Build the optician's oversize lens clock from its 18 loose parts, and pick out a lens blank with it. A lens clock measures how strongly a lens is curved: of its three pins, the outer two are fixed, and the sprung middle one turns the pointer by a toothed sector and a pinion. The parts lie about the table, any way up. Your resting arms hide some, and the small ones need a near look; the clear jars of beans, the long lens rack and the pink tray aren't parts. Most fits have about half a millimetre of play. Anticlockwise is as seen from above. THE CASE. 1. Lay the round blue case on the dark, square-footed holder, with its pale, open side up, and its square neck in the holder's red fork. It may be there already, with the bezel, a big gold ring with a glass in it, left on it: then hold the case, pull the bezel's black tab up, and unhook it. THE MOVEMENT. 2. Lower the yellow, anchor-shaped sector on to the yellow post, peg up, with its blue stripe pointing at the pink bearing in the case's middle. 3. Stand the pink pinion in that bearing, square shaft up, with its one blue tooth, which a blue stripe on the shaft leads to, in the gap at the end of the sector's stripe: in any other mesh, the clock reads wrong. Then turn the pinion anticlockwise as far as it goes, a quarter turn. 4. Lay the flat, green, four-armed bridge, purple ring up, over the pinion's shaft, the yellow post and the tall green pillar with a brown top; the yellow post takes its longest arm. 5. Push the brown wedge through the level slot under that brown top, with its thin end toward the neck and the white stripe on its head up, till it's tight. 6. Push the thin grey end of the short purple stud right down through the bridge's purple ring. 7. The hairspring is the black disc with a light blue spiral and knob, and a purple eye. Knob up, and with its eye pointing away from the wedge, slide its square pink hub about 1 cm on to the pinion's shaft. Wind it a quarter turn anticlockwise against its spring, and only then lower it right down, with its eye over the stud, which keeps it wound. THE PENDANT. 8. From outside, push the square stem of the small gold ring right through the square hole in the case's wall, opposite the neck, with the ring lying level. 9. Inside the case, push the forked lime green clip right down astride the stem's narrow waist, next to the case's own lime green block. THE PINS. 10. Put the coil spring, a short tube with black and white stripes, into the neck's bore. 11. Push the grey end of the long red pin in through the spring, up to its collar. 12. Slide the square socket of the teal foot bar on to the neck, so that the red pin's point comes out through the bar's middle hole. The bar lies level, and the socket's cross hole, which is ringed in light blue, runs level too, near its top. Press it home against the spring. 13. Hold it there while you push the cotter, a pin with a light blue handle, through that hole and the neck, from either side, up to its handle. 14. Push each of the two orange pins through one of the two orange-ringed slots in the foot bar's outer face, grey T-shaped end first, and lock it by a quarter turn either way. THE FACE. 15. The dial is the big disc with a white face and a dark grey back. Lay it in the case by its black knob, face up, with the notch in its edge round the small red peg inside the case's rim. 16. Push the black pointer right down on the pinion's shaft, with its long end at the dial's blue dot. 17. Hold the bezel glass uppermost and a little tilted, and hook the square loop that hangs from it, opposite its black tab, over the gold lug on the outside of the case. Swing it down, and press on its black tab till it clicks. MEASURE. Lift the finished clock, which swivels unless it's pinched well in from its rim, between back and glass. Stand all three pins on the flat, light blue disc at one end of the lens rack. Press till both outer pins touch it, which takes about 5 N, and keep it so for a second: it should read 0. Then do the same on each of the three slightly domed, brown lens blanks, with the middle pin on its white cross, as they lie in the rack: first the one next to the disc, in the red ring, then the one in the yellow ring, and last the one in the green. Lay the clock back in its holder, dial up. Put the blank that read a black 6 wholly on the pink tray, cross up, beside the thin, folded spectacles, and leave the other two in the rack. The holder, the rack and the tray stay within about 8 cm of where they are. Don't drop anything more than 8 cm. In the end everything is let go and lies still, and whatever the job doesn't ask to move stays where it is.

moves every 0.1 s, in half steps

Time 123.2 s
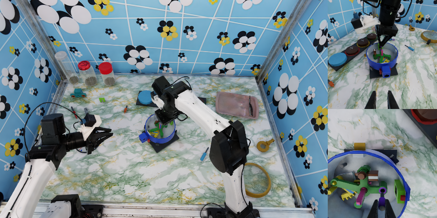C557 R500694362488598515581501559009 L449669335584533543546499411015

R500514500
R498514502
R498514502
R498518502
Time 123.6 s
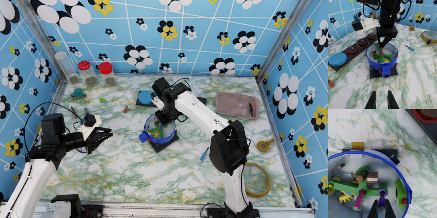C557 R500695362489598515581501559009 L449669335584533543546499411015

R500522502
R500518500
R500518500
R500518500
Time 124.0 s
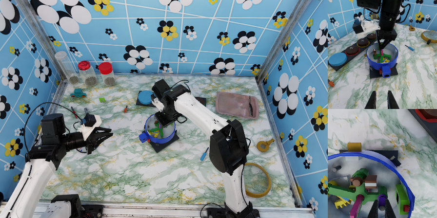C557 R500698363489598515581500559009 L449669335584533543546499411015

R500516500
R500510500
R500508500
R500508500
R500510500
R500510500
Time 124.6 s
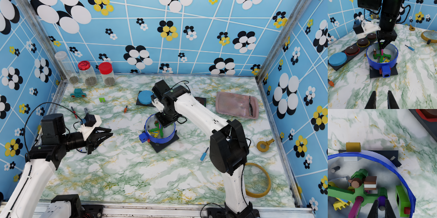C557 R500699363489598516581500559009 L449669335584534543546499411015

R500508500
R500508500
R500508500
R500508500
R500508500
R500508500
R500508500
R500508500
R500504500
R500502500
R500502500500500500514
R500502500500500500506
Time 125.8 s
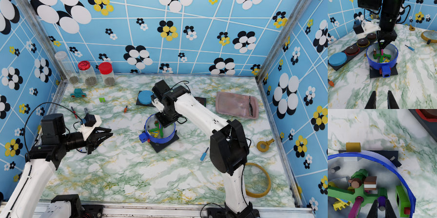C557 R500699363488598516581500559010 L449669335584534543546499411015

hold
R500494500
R498492500
R500492500
R500492500
R500492500
R500492500
R498492500
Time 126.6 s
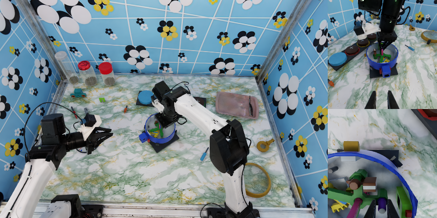C557 R500700362489598515581500559015 L449669335584534543546499411015

R498494500
R500494500
R500498500
hold
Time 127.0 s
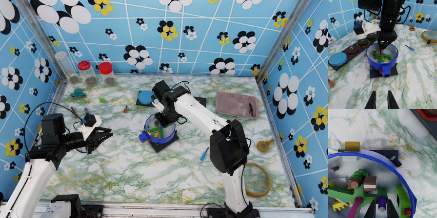C557 R500699362489598516581500559015 L449669335584534543546499411015

hold
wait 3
R502478496
R506458494
R511436491
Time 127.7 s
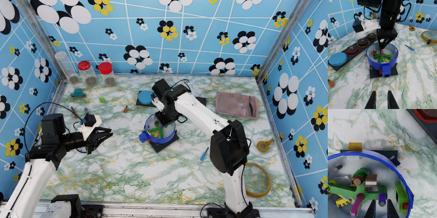C557 R500697363488598516581500559015 L449669335584534543546499411015

R517422487
R540420501504508504506
R561420517508514505506
R603446540510524505509
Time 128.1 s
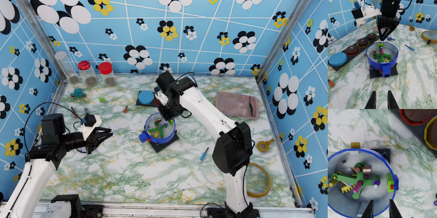C557 R505687365488598518584500555021 L449669335584534543546499411015

R627468559510530503506
R641502559506532502508
R642528553502530498505
R637550540498528498507
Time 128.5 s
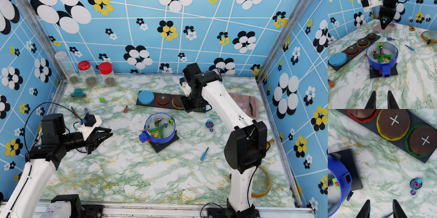C557 R529687374492597521593500536030 L449669335584534543546499411015

R631556532496526498500
R620568519492522497505
R611576510488520497500
R580588500486514497500
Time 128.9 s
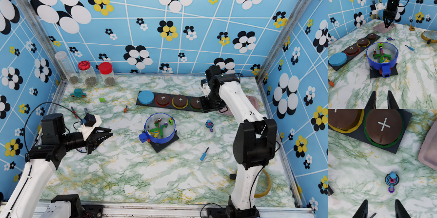C557 R548694377496598518597499522036 L449669335584534543546499411015

R554600496484508499500
R524590496488502499500
R508572501494498500500
R500546504
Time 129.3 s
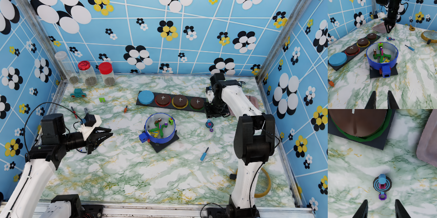C557 R555707376498599511599500517036 L449669335584534543546499411015

R498528502
R498520500
R498520496
R499520492
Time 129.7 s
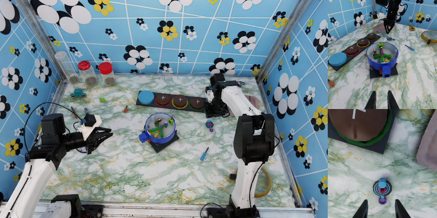C557 R555708377498599513598500517036 L449669335584534543546499411015

R499520492
R499518492
R500512496
R500506498
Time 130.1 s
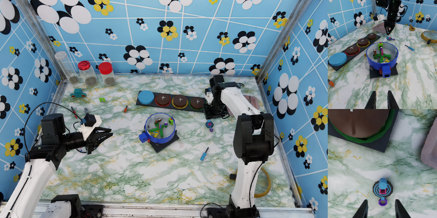C557 R554710376498599511598500519036 L449669335584534543546499411015

hold
hold
hold
R500516502
R500526504
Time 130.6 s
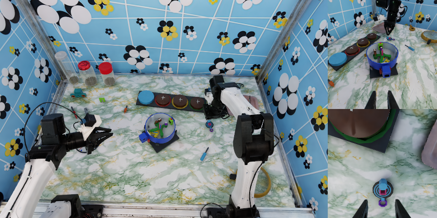C557 R554711376498599511598500519036 L449669335584534543546499411015

R500530504
R500528504
R499520508
R499516510
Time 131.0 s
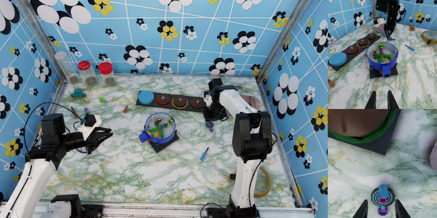C557 R554715376498599510598500519036 L449669335584534543546499411015

R499514508
R498516506
R498516504
R500518504
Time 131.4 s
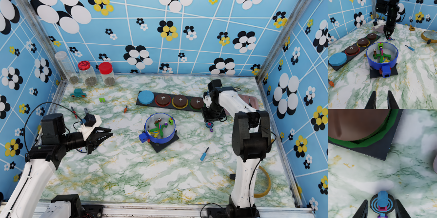C557 R554718377498599511598500519036 L449669335584534543546499411015

R500512504
R500506504
R498500504
hold
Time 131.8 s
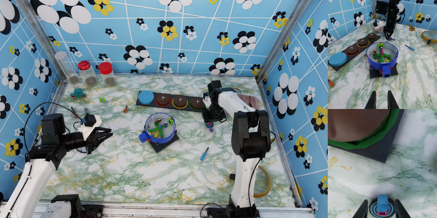C557 R554720377498599511598500519036 L449669335584534543546499411015

R500498502500500500465
R500498502500500500465
R500498502500500500484
R500498502500500500488
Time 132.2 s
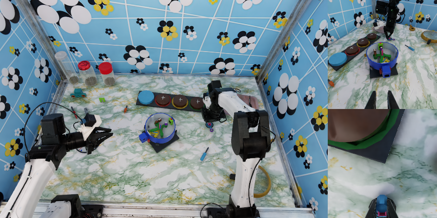C557 R554720377498599511598500519013 L449669335584534543546499411015

R500498502500500500488
R498498502500500500488
hold
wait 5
R500478500
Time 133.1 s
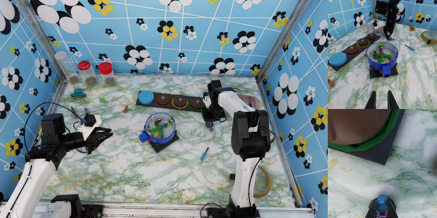C557 R554720378498599511598500519013 L449669335584534543546499411015

R500458498
R494436502504500500490
R486418503506498500490
R456400507510492501490
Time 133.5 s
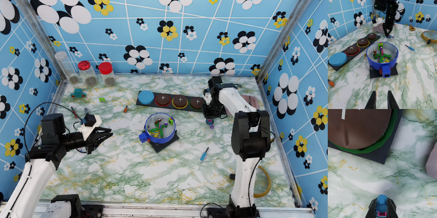C557 R554714380497599512598500519013 L449669335584534543546499411015

R427384512516486503490
R392376506518482503490
R377378495516480503490
R390396484512484503490
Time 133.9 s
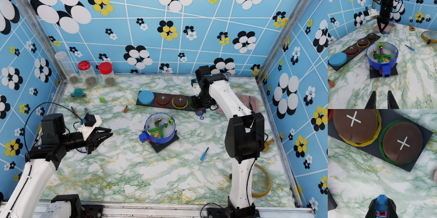C557 R536698383493598520595500531013 L449669335584534543546499411015

R412418475506488502490
R429436469502490500490
R452452474
R448460472500494500490
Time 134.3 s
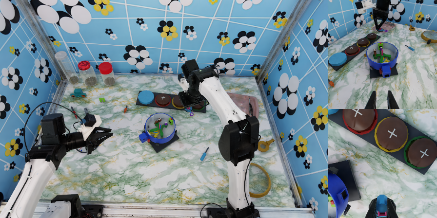C557 R523688380490597522592501539013 L449669335584534543546499411015

R441470466498492498490
R429470463498490498490
R440476470498492498490
R443482464498492496490
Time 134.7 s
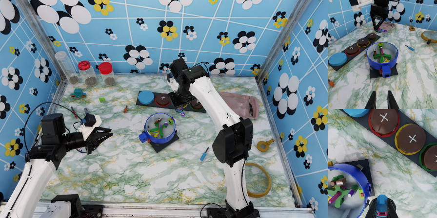C557 R512683376487597521589501546013 L449669335584534543546499411015

R445486460496492496490
R436486455496490494490
R445488462496492496490
R447494456496492494490
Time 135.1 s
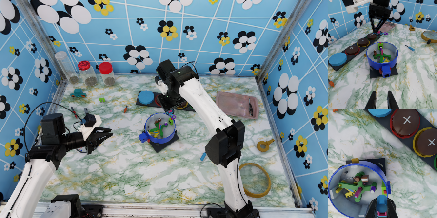C557 R502680371486597520586502552013 L449669335584534543546499411015

R456502455493494492490
R457504457493494490490
R465504465495494492490
R478514474493498490490
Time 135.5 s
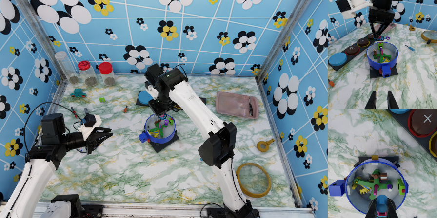C557 R493681364487598515582502557013 L449669335584534543546499411015

R493522481493500490490
R495526486493502490490
R495526484495500490490
R495522486495500490490
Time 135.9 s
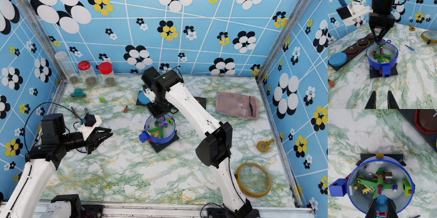C557 R492683363489599512582502558013 L449669335584534543546499411015

R497522488495500492490
R501524492495502492490
R504522494497502492490
R502524494497502492490
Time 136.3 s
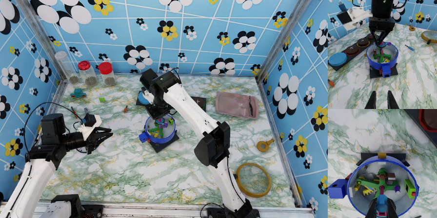C557 R491686362490599510581502558013 L449669335584534543546499411015

R504522494497502492490
R502518496498502494490
R502514496500502494490
R502512496
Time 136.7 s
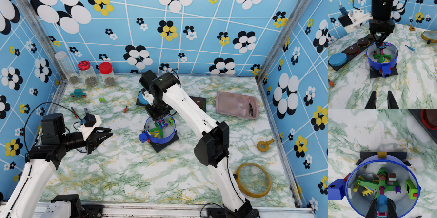C557 R491687361491599509581502558013 L449669335584534543546499411015

R502510496
R502510496
R502508498
hold
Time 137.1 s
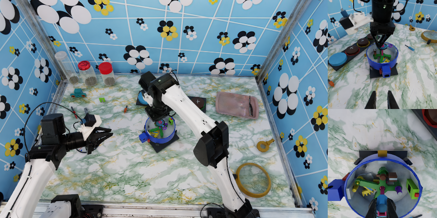C557 R491688361493599509581500558013 L449669335584534543546499411015

hold
hold
hold
hold
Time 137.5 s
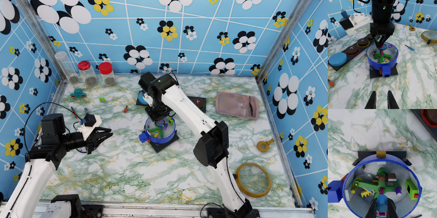C557 R492689361494599509582500558013 L449669335584534543546499411015

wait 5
R500502498500500502490
R500508498502502504490
R498510498504502504490
R494492502507502508490
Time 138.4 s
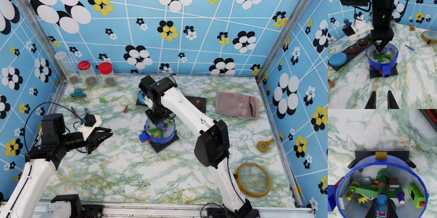C557 R492694361495600508582500557013 L449669335584534543546499411015

R496476502507502508490
R496472502507500508490
R498472500506500506490
R498472500506500506490
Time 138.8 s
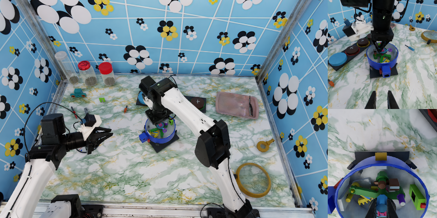C557 R492694361495600508582500557013 L449669335584534543546499411015

R498472500504500506490
R498476500504500504490
R498484500
R498492500
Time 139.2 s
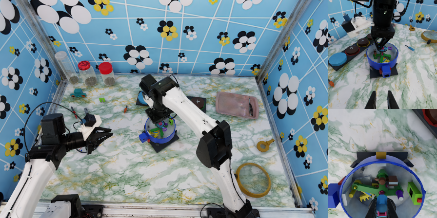C557 R492691361493599510582500557013 L449669335584534543546499411015

R498496500
R498496500
hold
hold
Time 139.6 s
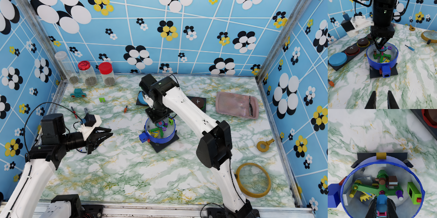C557 R491691361492599511582500557013 L449669335584534543546499411015

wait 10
R500504498
R500508498
R500512500
R502516498
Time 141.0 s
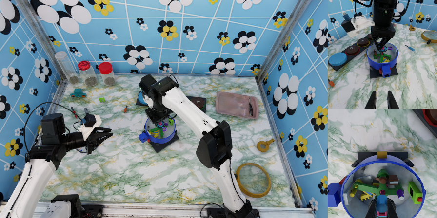C557 R491691361493599510582500557013 L449669335584534543546499411015

R502520500
R500522502
R498518504
R498514502
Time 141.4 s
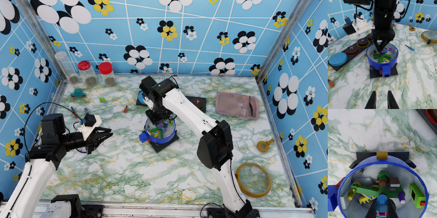C557 R492693361493599510582500557013 L449669335584534543546499411015

R500510502
R500508502
R500506502
R500506500
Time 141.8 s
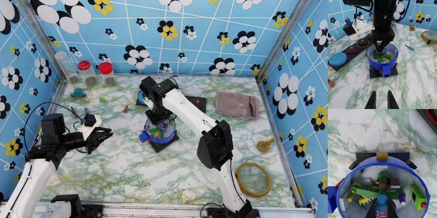C557 R491694361493599510582500557013 L449669335584534543546499411015

R500506500
hold
hold
hold
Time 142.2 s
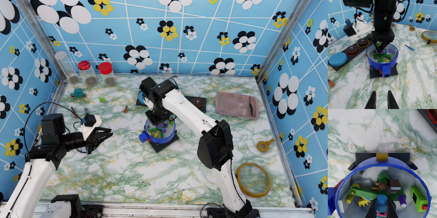C557 R491695361493599510582500557013 L449669335584534543546499411015

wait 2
R500500500500488500490
R498500500502476502490
R498500498502464502490
R496498498500456502490
R496498498500450500490
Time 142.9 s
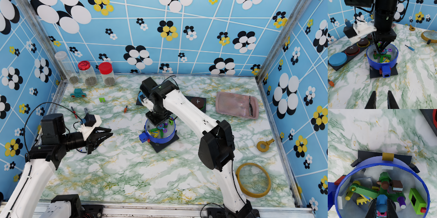C557 R491694360491599511573499568013 L449669335584534543546499411015

R496500498500448500490
R496500496498448500490
R496500496498448502490
R496500496498448502490
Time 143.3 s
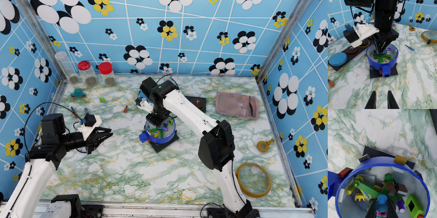C557 R490694360489599509556498583013 L449669335584534543546499411015

R494498496498446502490
R496500494498446502490
R496498494496446502490
R496502494496446502490
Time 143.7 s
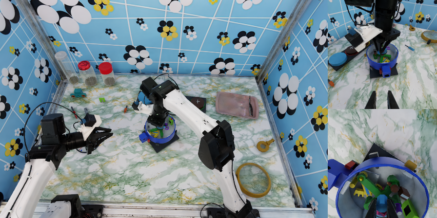C557 R490694359488599508534497594013 L449669335584534543546499411015

R496502494494446502490
R498506494494448500490
R498510494492448501490
R499518492492448499490
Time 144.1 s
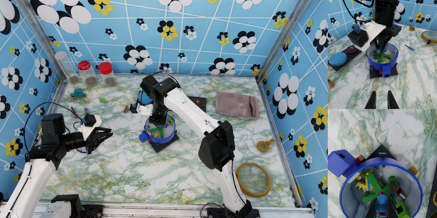C557 R489691358485599507511495599013 L449669335584534543546499411015

R501526492490448497490
R505532492490448495490
R506532494490448495490
R507530491490448495490
